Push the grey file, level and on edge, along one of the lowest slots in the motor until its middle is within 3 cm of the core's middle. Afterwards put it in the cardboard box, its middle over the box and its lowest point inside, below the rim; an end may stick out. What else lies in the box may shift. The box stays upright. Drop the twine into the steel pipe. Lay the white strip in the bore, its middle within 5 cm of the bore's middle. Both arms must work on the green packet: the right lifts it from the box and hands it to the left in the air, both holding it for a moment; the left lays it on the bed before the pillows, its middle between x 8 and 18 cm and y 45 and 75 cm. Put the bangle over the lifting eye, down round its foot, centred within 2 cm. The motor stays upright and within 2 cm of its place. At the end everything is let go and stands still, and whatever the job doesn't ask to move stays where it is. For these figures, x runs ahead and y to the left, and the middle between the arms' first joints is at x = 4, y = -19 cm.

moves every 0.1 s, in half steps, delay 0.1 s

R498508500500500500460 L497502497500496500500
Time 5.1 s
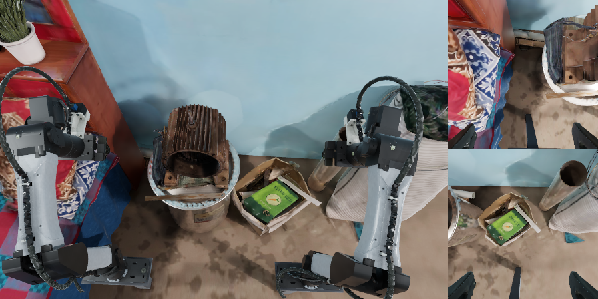C559 R592670345503587549600499496084 L412674350502589545600498499093

R496516499498498500460 L493504494498492498500
R492534500496496501478 L486508489499484496500
R488544499496494501500 L479512485499478494500
R483558502498492502500 L468518477498468491500
R479564503498492500500 L461516471500460492500
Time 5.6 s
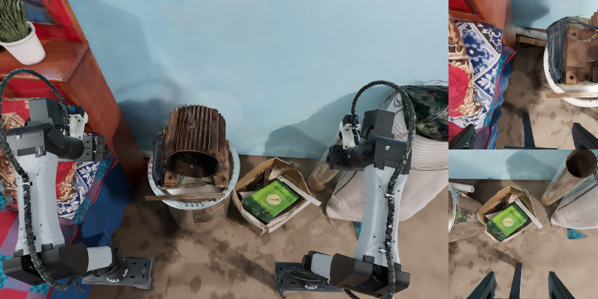C559 R591679344501590544600500497053 L410677349501590543600496508093

R474568507500490500500 L458516468500456490500
R473568510500490500500 L456516468500452490500
R475568513500492498500 L456518470500452490500
R475566513500494498500 L456518470500452490500
R475566513502494498500 L454520469502452490500
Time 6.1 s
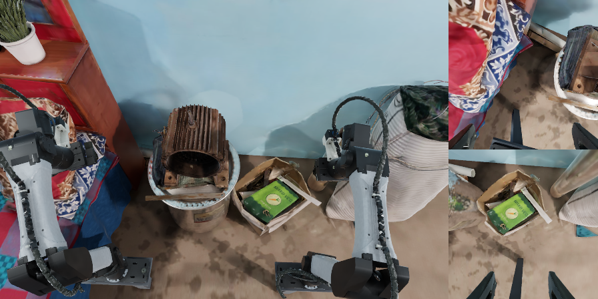C559 R585697343497593537600502505053 L401682343495591540593489536093

R475566513502496498500 L454518469502452490500
R475568513502498498500 L454520469502452490500
R473568512502498498500 L454518469502452490500
R473568512500498498500 L454520469502452490500
R473570512500498498500 L454520469502452492500
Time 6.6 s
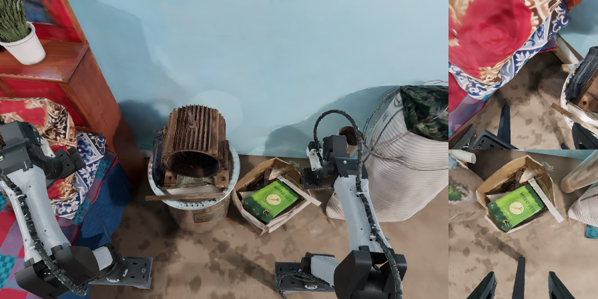C559 R579713342495594532599502510053 L391686337489592537576484563093

R473572512500498498500 L454520469504452493500
R473578512498498498500 L454520469504452493500
R473578510497498497500 L452520469504452493500
R471578512498498498500 L451520471504452493500
R471578510498498498500 L451522471502452492500
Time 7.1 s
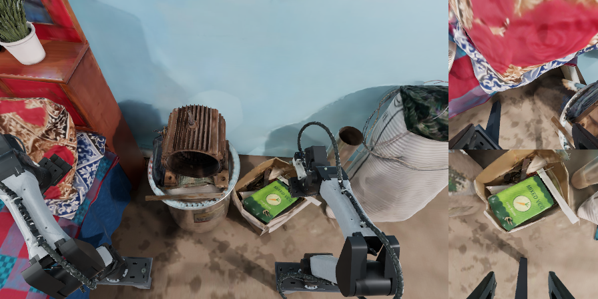C559 R572730342494596527599502515053 L381691331483593533550479584093

R471578510498498498500 L453524471502452492500
R471578510498498498500 L453528471502452490500
R471580510498498498500 L451532471500452490500
R472580508498498498500 L451532473500452490500
R472580508498498498500 L451530473500452490500
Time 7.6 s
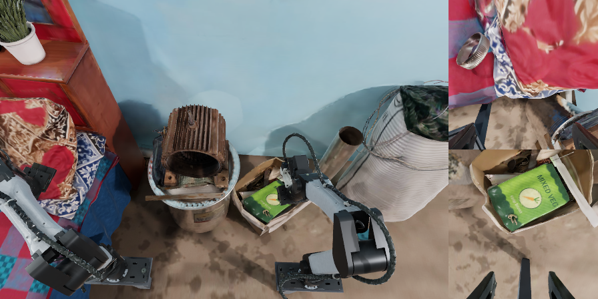C559 R566746341494598521598502519053 L372696326480594529524476594093

R474580508497496497500 L453530473502450490500
R474580508497496497500 L453530471502450492500
R476580507497496495500 L455532472502450492500
R476582505497496495500 L453532473500450492500
R485554505 L467524480499464494500
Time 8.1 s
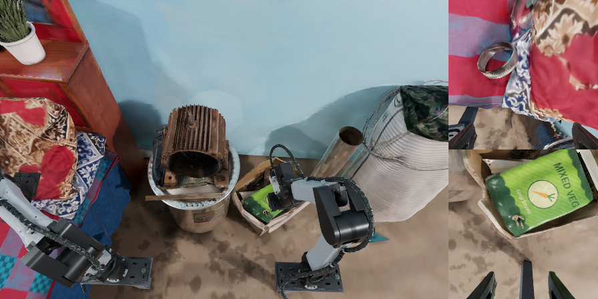C559 R561762341495599515597501524053 L363701321477594524493474596093

R489550506498498498500 L471522481499466494500
R490546506499498496500 L476520480501468494500
R489554502497496495500 L474522478499468494500
R491538502 L482520482497476493500
R492526510500498498500 L485518484497480495500
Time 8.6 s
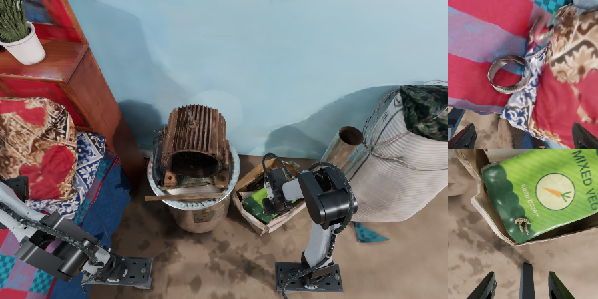C559 R558773340496599512596501527053 L358704319475595521475472593093

R493522513 L487516485497480495500
R494526509499498496500 L487516485497482495500
R495526505 L489516485497482495500
R497522505497498495500 L491516486497484495500
R497520505 L491514486497486497500
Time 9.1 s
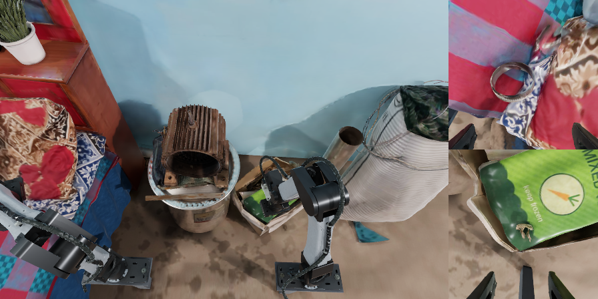C559 R557777341496599511596500528053 L355705318475595520466472590093

R497520503497498497500 L491514484497486495500
R498520502 L493516484497486495500
R498516500 L495514487495490495500
R498510500 L498512489495492497500
R498506500 L500512490495496497500
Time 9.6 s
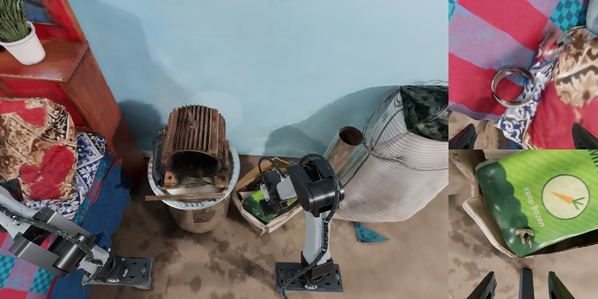C559 R557779342497599511596500528053 L354706317475595519461472588093

R498506498 L502508490497496497500
R498506498 L502508490
R498506498 L502510490
R501504496 L502508490
R503502497 L504508493
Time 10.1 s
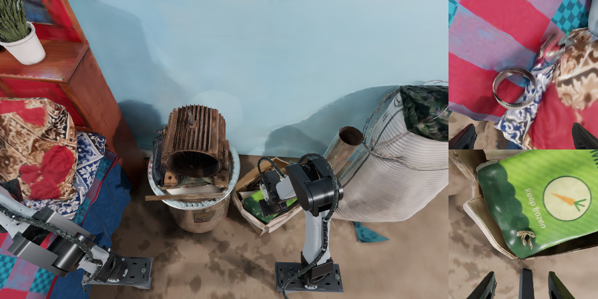C559 R557780342497599511596500529053 L354707316474595518460473588093

R503500497 L503504495
R503500497 L503504497
R503500497 L503502497
hold
hold
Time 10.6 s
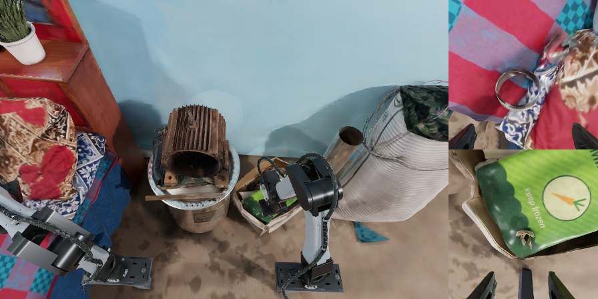C559 R557780342497599510596500529053 L354707316475595517459474587093

hold
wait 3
R499508504 L498508502498500500500
R499516506 L495518503496498499500
R499534514 L487540503491494496500
R498546520 L480556506488492497500
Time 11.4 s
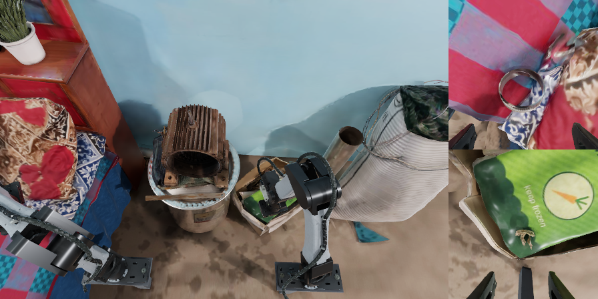C559 R557783341498600508596500529053 L354710315477596514458477588093

R496554526 L474564508490492498500
R496556528506498501500 L473564512491494502500
R496548526508498502500 L471552512497496505500
R497540524508498502500 L472542514498498508500
R498524518508500502500 L477526513502500509500
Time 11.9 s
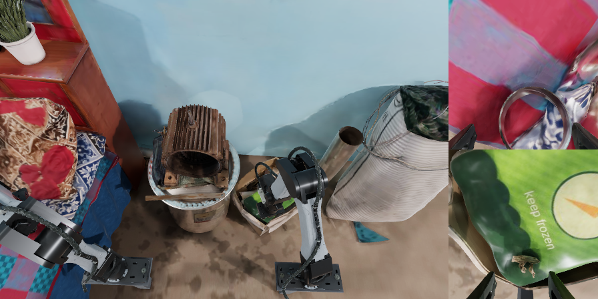C559 R557794343498600507596499529053 L352724315482598507453485587093

R498514518508500502500 L479514512502500509500
R499506514506500501460 L485504511503500507462
R499504512506500501460 L488500510503500507462
R500506508504500501473 L492500508501500504479
R504506499502500500488 L494500507502500502490
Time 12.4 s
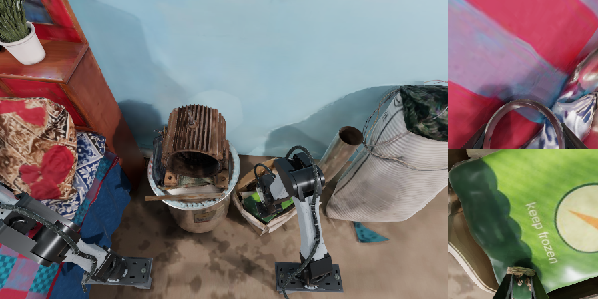C559 R556795345498600509596499529020 L350725315479598507453484587066

R504506499502500500489 L494500507502502502490
R504506499502500500489 L494500507502502502490
R502498498 L494488507
R502492498 L497476505
R504476499 L503454507502506500490
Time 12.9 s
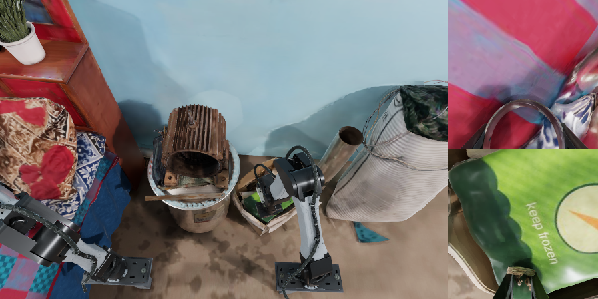C559 R556795345497599510595499530020 L350725315479597507453483587066

R504460501 L506430510502510500490
R510440502500502500490 L517416514506520501490
R514420511 L533412516508530502490
R523408517504504501490 L556422516511542498490
R530404515504506501490 L565426521513550499490
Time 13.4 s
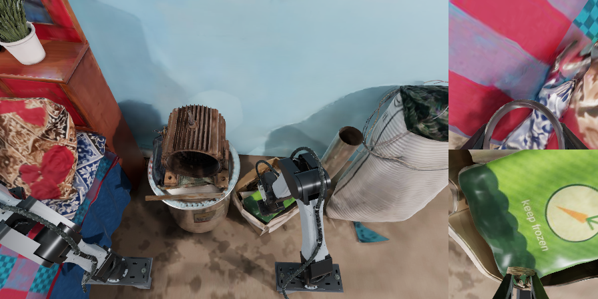C559 R557787347497599512596499529020 L352715317480597510462483591066

R539406511502506500490 L568432527515556499490
R543410510500506502490 L567436529516558500490
R530436503 L550448525515544499490
R529436506498502502490 L550448525516544502490
R531428515502504502490 L555446529518546502490
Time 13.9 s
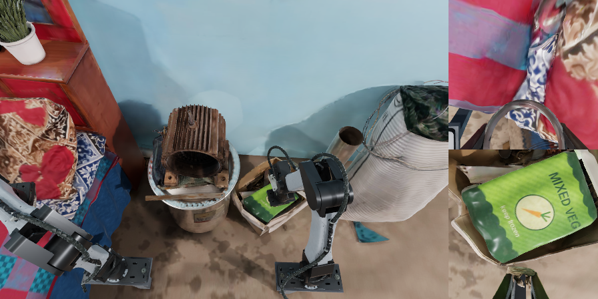C559 R566774350498599514597498523020 L361709320486597519487479597066

R523434517 L547450527516540503490
R529422527507504504490 L551446528518542504490
R531422527505504505490 L555444531520546504490
R524434520503502505490 L545450526518538504490
R527426525507504506490 L551446528520542504490
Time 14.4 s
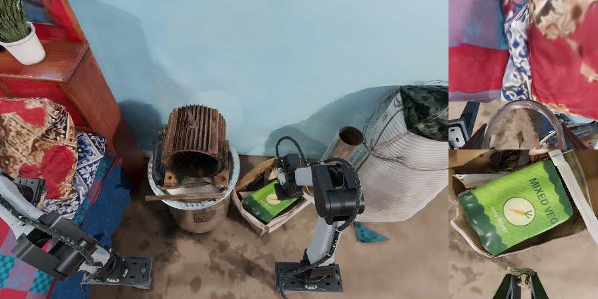C559 R573763355499599516598497519020 L370704324492596527510474596066

R530422523507504506490 L557442531522546503490
R520432519505502507490 L549448527520538502490
R525424526509504506490 L555446531522542503490
R529420527508504508490 L561444532521544505490
R520432519507502508490 L551450528520538504490
